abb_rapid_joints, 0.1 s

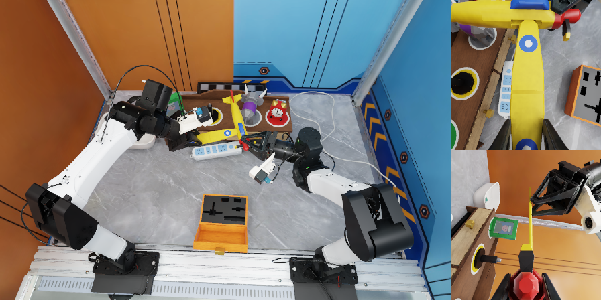R joints 17 87 39 48 -57 -99, 319 -56 246, 27 96 0, -15 4 99, 30. L joints -24 87 88 -57 26 47, 317 89 259, 27 -59 -76, -96 -26 -14, 33. Camera -134 -26 905, 54 4 -84, 4 -100 -2
T_ROB_R: MoveAbsJ [16.6,86.9,38.7,48.5,-57.0,-98.8], vmax, fine, tool0;
T_ROB_R: g_MoveTo 30.3;
T_ROB_L: MoveAbsJ [-23.8,87.4,87.9,-57.0,26.0,46.6], vmax, fine, tool0;
T_ROB_L: g_MoveTo 33.3;

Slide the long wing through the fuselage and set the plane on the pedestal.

T_ROB_R: g_MoveTo 0.0;
T_ROB_L: MoveAbsJ [-24.7,88.3,88.9,-56.1,25.2,45.6], vmax, fine, tool0;
T_ROB_L: g_MoveTo 28.8;
